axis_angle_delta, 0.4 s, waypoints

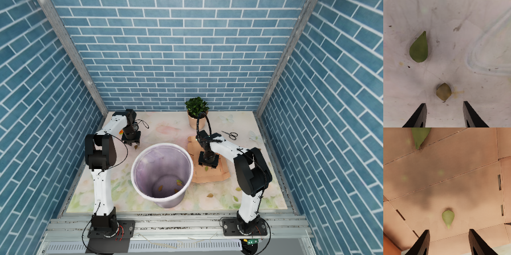R 293 -152 43, 0 0 -100, -25 -97 0, 48. L 448 287 35, 0 0 -100, 3 -100 0, 43. Camera -125 -45 883, 64 -2 -77, -1 -100 2

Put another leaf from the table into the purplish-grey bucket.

right position: 0.1 0.0 -2.9; rotation: 0.15 0.98 -0.11 0.4; gripper: 4.8
left position: 0.0 0.1 -2.6; rotation: 0.01 -0.11 -0.99 1.0; gripper: 4.4
